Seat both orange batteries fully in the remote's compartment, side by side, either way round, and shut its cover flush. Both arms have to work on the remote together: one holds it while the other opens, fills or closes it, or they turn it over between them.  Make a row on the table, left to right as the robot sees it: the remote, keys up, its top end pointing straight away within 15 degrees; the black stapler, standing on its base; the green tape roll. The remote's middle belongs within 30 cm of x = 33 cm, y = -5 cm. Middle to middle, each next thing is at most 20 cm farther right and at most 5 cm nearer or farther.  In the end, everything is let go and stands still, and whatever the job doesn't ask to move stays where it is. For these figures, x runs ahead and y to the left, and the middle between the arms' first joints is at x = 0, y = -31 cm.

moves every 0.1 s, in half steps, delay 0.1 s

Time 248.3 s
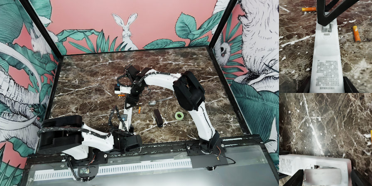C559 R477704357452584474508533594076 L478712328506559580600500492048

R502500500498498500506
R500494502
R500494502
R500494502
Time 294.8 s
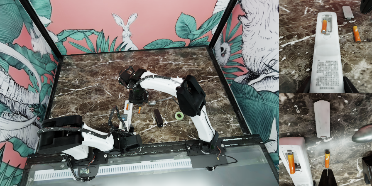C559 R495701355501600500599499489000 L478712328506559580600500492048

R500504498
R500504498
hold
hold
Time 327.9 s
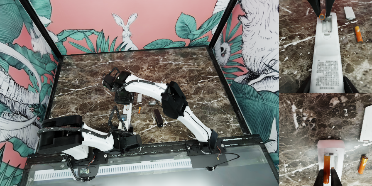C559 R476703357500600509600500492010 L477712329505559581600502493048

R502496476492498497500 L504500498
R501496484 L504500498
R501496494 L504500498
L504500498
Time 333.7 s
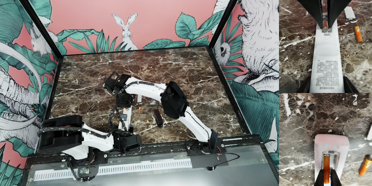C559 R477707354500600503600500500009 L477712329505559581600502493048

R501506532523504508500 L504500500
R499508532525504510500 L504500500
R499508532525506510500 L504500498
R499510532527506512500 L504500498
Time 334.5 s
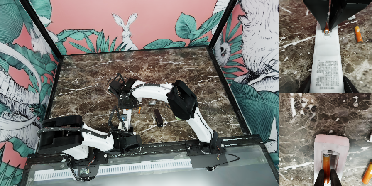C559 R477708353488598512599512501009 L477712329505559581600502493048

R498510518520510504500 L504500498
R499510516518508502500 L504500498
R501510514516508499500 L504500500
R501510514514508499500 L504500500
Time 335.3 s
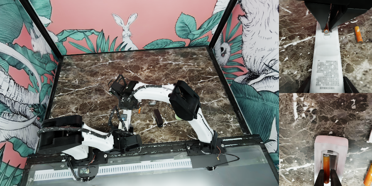C559 R477708354486597517599515500009 L477712329505559581600502493048

R501510514510506499500 L504500498
R501510514510506499500 L504500498
R501512514510506499500 L504500500
R501508516510506499500 L504500500
R500506518510506499500 L504500498
R500504520510506499500 L504500498
R498500524510506499500 L504500500
R499498530510506499500 L504500500
R499498532510506499500 L504500498
R497498534510504499500 L504500498
R497498538510504501500 L504500500
R497498538512504501500 L504500500
R497498538512504501500 L504500498
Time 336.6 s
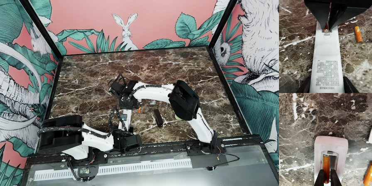C559 R477708354486598517599514500009 L477712329505559581600502493048

R495498536512504501500 L504500498
R495496534512506501500
R495494534512506501500
R495494534512506501500
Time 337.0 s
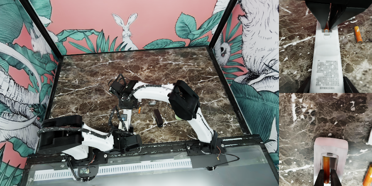C559 R477708355486598517599514500009 L477712329505559581600502493048

R495496532512506501500
R495494532512504503500
R495496532512504503500
R495494530512504503500
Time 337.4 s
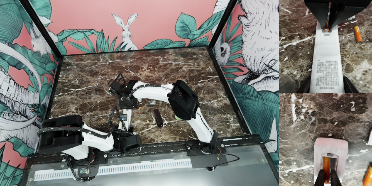C559 R477708355487598516599513500009 L477712329505559581600502493048

R495498530514506503500
R494500530514508503500
R494504530516512503500
R494506530518514502500
R494508530520514502500
R494508528520514502500
R494510522518512503500
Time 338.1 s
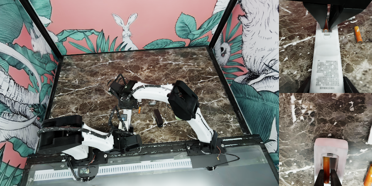C559 R477708355488598518599513498009 L477712329505559581600502493048

R493510517516510503500
R493510515516508503500
R493510511514508503500
R493512507512506505500
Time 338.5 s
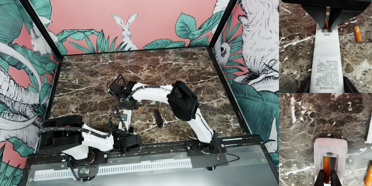C559 R477708355489597520599512496009 L477712329505559581600502493048

R493512507512506505500
R493512507510506505500
R493512507508506505500
R493512509508504505500
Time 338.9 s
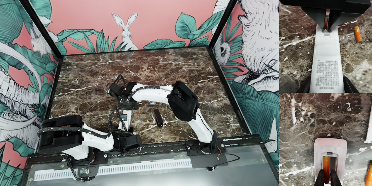C559 R477708355489597522599512496009 L477712329505559581600502493048

R493512507508504505500
R493512507508504505500
R493512507508504505500
R493512507508504505500
R493512507508504505514
R493512507508504505506
R491512507506504504500
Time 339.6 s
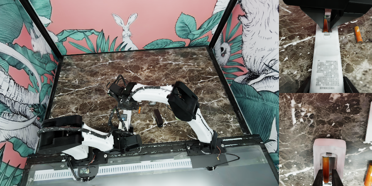C559 R477708355490597523599512495014 L477712329505559581600502493048

R489512507505504506500
R490512503503502506500
R490512495501502506500
R489512493
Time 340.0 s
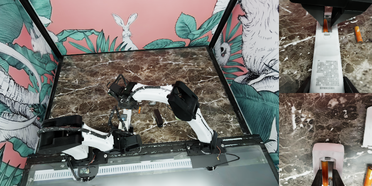C559 R477708357490596526599512494015 L477712329505559581600502493048

R489512493
R489512493
R493504489498500504500
R493498485496498502500
R496486482490498499500
R496474478486496497500
R496468476475498490500
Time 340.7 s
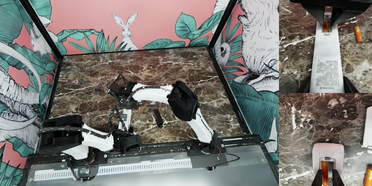C559 R477708357491596526599511494015 L477712328505559581600502493048

R494464471465498483500
R501472464459498481500
R520486454458498474500
R535496445464496477500
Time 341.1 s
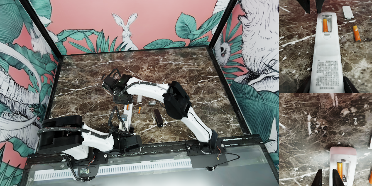C559 R472703360493598519599509492015 L478712328506559580600501492048

R533496445471496482500
R528492448477496488500
R518488457483496493500
R511488463484496497500
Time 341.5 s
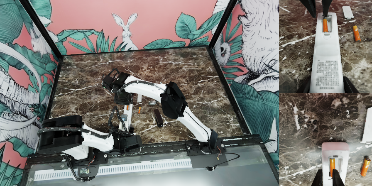C559 R475704358500599511600501491015 L478712328506559580600501492048

R507486464486496497500
R506488470488496497500
R504488480492498499500
R503494486
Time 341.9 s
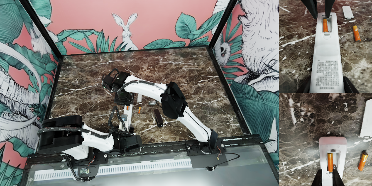C559 R476703355501600506600500491015 L478712328506559580600501492048

R503496492
R500496496
R500496498
hold
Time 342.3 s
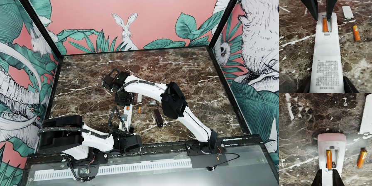C559 R476703354501600504600499492015 L478712328506559580600501492048

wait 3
R500496502
R500494502
R498494502
R498492504
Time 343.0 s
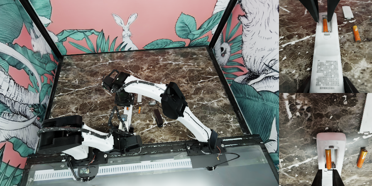C559 R477703354502600503600498492015 L478712328506559580600501492048

R496492504
R498492504
R498494504
R498496502
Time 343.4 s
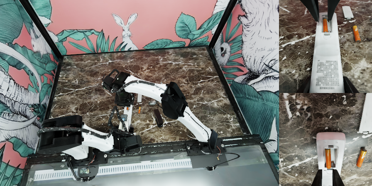C559 R477703354502600504600499492015 L478712328506559580600501492048

hold
hold
hold
R502506498502500498485
R502510496502498498485
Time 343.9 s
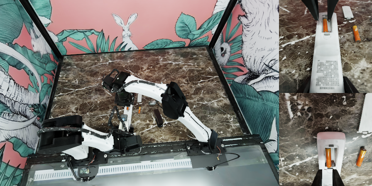C559 R476702354501600504600499492009 L478712328506559580600501492048

R507520493
R509526489
R506520495
R500518498
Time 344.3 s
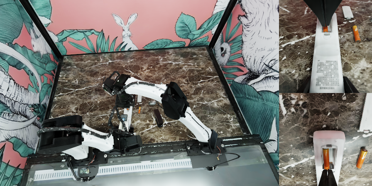C559 R478705352503600504600498493000 L478712328506559580600501492048

R498516502
R500516500
R502516502
R504518502
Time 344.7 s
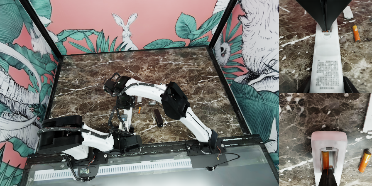C559 R478707352502600504600499493000 L478712328506559580600501492048

R504514502
R506516504
R508520505
R508520505
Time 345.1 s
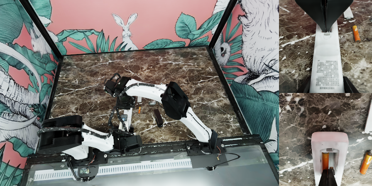C559 R478708352501600505600500493000 L478712328506559580600501492048

R509522507
R509522507
R508522505
R508522503
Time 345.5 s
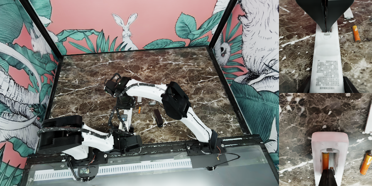C559 R478708352500600505600500493000 L478712328506559580600501492048

R508522503
R508522503
R506522502
R506520502
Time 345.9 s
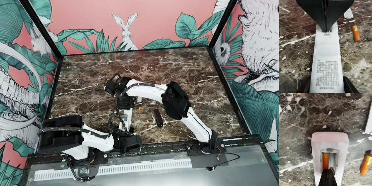C559 R478708352500600505600501494000 L478712328506559580600501492048

R506520502
R504512502
R504502504
R504480504
R503458506
R527454510496502496500
R553462509494504496500
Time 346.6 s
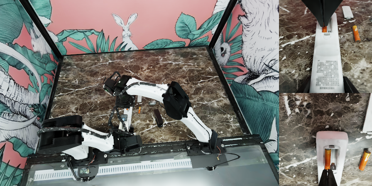C559 R477704353498600506600502494000 L478712328506559580600501492048

R556478505493504493500
R554474505494504498500
R540474503496502504500
R540482499494502503500
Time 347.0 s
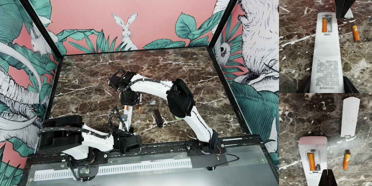C559 R485703355503600504600497491000 L478712328506559580600501492048

R532484501494502505500
R522486502495502508500
R514486499495502508500
R510484497495500508500
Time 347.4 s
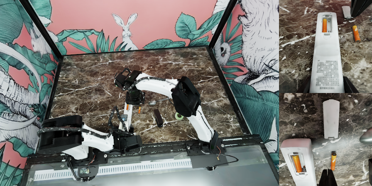C559 R492703355504600503599496490000 L478712328506559580600501492048

R508484497495500508500
R512486497495502508500
R512486499495502508500
R508484499495502508500
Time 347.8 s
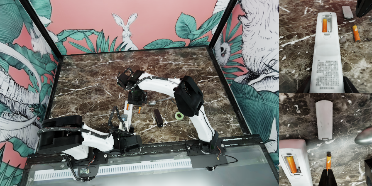C559 R495703355503600502599497490000 L478712328506559580600501492048

R500484498495500508500
R496484496496500506500
R497484494496500506500
R497484494496500506500
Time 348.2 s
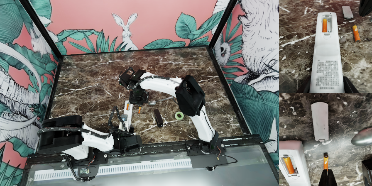C559 R496703356503600501599497490000 L478712328506559580600501492048

R497484494496502506500
R496486496
R498488498
R500494498
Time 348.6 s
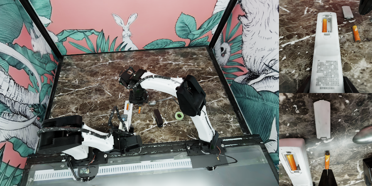C559 R495702355500600500599500490000 L478712328506559580600501492048

R500494500
R498496502
R498496502
R498496504
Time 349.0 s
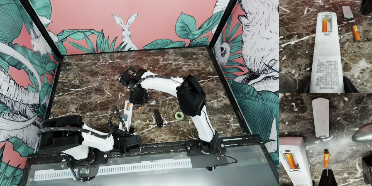C559 R495702355501600499599499489000 L478712328506559580600501492048

R498496502
hold
hold
hold
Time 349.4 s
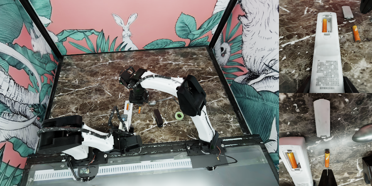C559 R495701355500600499599500489000 L478712328506559580600501492048

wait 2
R500512500502500500530
R500524500502500500530
R502538500500502498519
R504548498
R504550498
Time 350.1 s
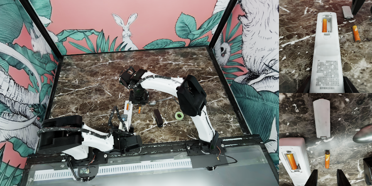C559 R495702355500600499599500489029 L478712328506559580600501492048

R504552498
R504546498
R504546498
R506550499
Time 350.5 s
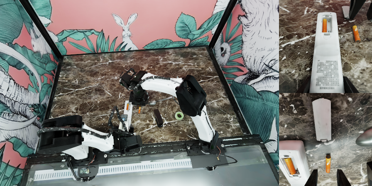C559 R495704355498600500599502488029 L478712328506559580600501492048

R508554497499500494500
R510556495497500494500
R510554495497500494500
R508550497497500494500
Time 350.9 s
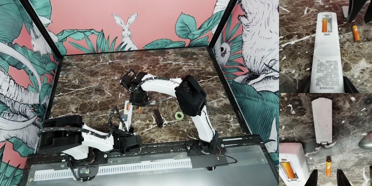C559 R495707355498600501599502488029 L478712328506559580600501492048

R508544497497500494500
R508542497497500492500
R510542495497500492500
R512542495495500492500
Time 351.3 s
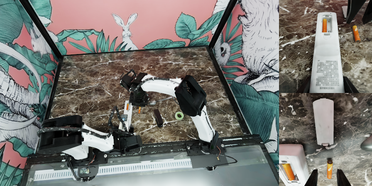C559 R494707356497600501599503488029 L478712328506559580600501492048

R512542495495500492500
R510538495497500492500
R508528495497500494500
R504512498
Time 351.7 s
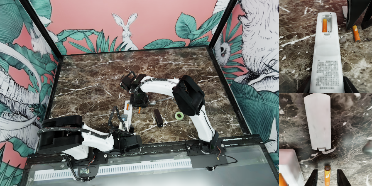C559 R496712355500600499599500488029 L478712328506559580600501492048

hold
hold
hold
hold
R500498500502500500470
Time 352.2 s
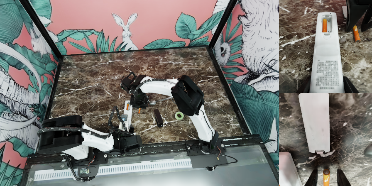C559 R496713355500600499599499488029 L478712328506559580600501492048

R500498500502500500470
R500498500500500500490
R502500500500500498492
R500498500500500500492
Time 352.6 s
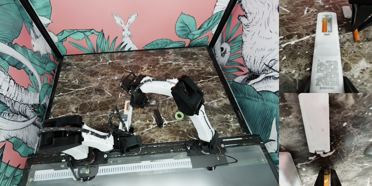C559 R496713355501600499599499488009 L478712328506559580600501492048

R500500500502500500492
R500488502
R500478500504500498492
R500452502508500499492
R498426506512498499492
R479412510520496500492
R461406515528494502492
R446424518532494503492
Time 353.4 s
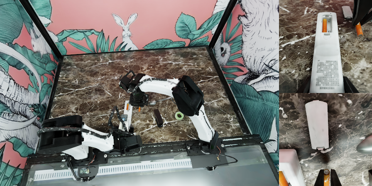C559 R495708356503600505599497489009 L478712328506559580600501492048

R448448520532496501492
R456472520528498498492
R466492519523500494492
R472504518517500493492
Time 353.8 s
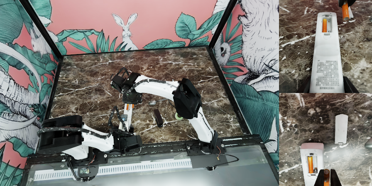C559 R486700359501598520600501492009 L478712328506559580600501492048

R477504516514500495492
R477498514514500499492
R477496512512498499492
R473496512512498501492
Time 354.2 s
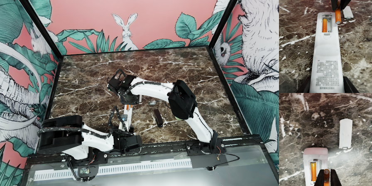C559 R484702360505597525600497492009 L478712328506559580600501492048

R477496510510498503492
R481500508508500503492
R483502509508500503492
R485502507506500502492
